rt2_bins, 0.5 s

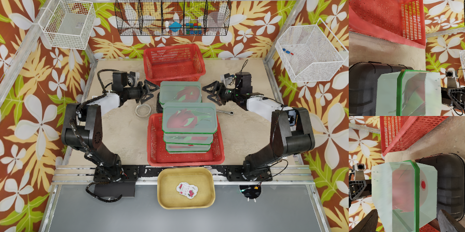R 358 -127 152, 42 79 -44, -3 -47 -88, 71. L 373 136 147, 40 -81 -43, 0 -47 88, 73. Camera -185 27 887, 49 1 -87, 0 -100 -1

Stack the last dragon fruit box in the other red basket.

0 128 128 128 128 128 128 57 128 128 128 128 128 128 57
